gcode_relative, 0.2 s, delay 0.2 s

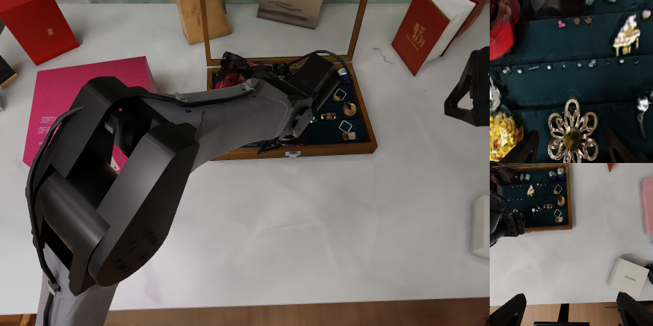R 275 -272 305, 44 0 -90, 0 -100 0, 92. L 432 -59 38, 52 2 -85, -1 -100 -3, 69. Camera 56 -2 559, 49 1 -87, 1 -100 0

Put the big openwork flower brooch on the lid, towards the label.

T2 G91 G1 X-0.5 Y0.0 Z0.8 A0.0 B0.0 C0.0 S68.1
